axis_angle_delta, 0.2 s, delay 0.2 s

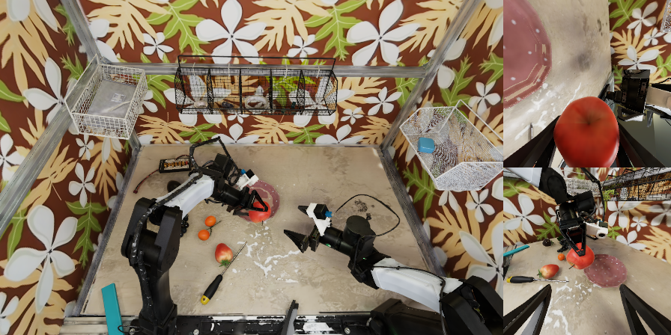R 269 -74 175, 54 83 -17, 84 -55 -2, 95. L 320 34 145, -19 -83 -53, -25 -48 84, 67. Camera -96 72 885, 63 -2 -78, -1 -100 1

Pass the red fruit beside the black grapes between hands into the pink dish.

right position: 0.1 0.1 0.5; rotation: 0.50 -0.85 -0.14 1.2; gripper: 9.6
left position: 0.4 -2.1 1.9; rotation: -0.93 0.36 -0.08 5.1; gripper: 6.2
